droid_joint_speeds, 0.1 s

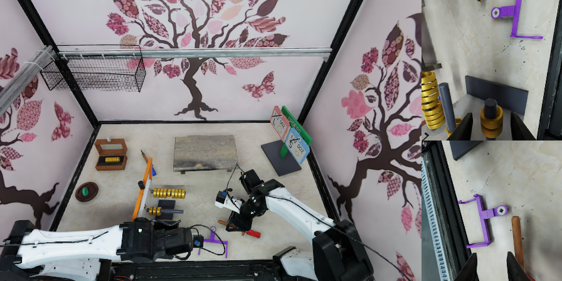R joints 25 74 42 -54 -36 -37, 145 -131 86, -18 56 -81, 85 -32 -42, 35. L joints -84 74 59 -62 -26 16, 102 68 147, 46 -14 -88, -88 6 -47, 43. Camera -124 -51 889, 64 -2 -77, -2 -100 0

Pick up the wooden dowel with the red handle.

[0.30, -0.03, 0.08, -0.07, 0.68, 0.06, 0.64, -0.12, 0.01, 0.28, -0.57, -0.03, -0.23, 0.53]
